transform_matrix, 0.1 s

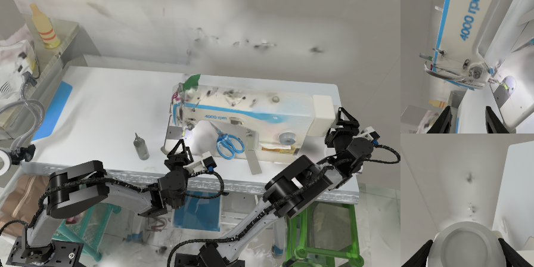R 485 -631 137, 100 6 1, 1 2 -100, 74. L 339 -137 110, 100 0 -1, -1 -37 -93, 42. Camera -164 -241 931, 56 6 -83, 10 -99 0
right matrix: 0.063 0.012 0.998 0.485 -0.998 0.021 0.063 -0.631 -0.020 -1.000 0.014 0.137; gripper: 0.074
left matrix: 0.002 -0.006 1.000 0.339 -0.929 -0.369 0.000 -0.137 0.369 -0.929 -0.006 0.110; gripper: 0.042

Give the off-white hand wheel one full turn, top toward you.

right gripper: 0.066
left matrix: -0.001 -0.011 1.000 0.339 -0.933 -0.360 -0.005 -0.137 0.360 -0.933 -0.010 0.107
